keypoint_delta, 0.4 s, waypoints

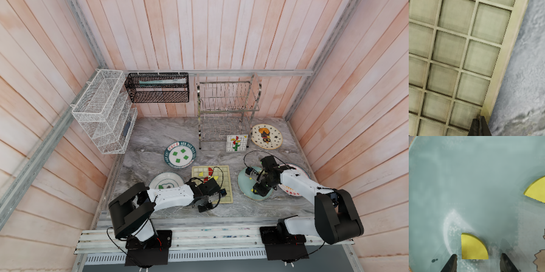R 288 867 323, -22 97 6, 69 11 72, 38. L 20 872 261, 23 96 16, 30 9 -95, 1. Camera 892, 1 78 62, 100 -1 0

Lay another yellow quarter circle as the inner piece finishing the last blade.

R500509498499500496505501503 L492516496483505481481506490
